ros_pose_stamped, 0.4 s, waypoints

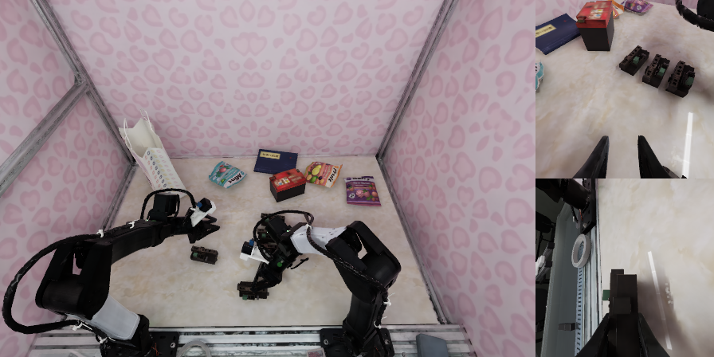R 150 -19 48, -45 67 -59, 74 -10 -67, 27. L 342 125 92, 34 -77 -55, -91 -41 1, 31. Camera -121 -61 880, 65 0 -76, -1 -100 -1
right_pose: {position: {x: 0.1498, y: -0.0186, z: 0.0481}, orientation: {x: -0.740, y: -0.498, z: 0.001, w: 0.452}}
right_gripper: {position: 0.0268}
left_pose: {position: {x: 0.3420, y: 0.1254, z: 0.0917}, orientation: {x: 0.739, y: -0.476, z: 0.398, w: 0.263}}
left_gripper: {position: 0.0315}

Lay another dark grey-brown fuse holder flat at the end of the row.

right_pose: {position: {x: 0.1469, y: -0.0172, z: 0.0515}, orientation: {x: -0.734, y: -0.497, z: 0.005, w: 0.462}}
right_gripper: {position: 0.0000}
left_pose: {position: {x: 0.3421, y: 0.1254, z: 0.0918}, orientation: {x: 0.739, y: -0.477, z: 0.398, w: 0.263}}
left_gripper: {position: 0.0323}
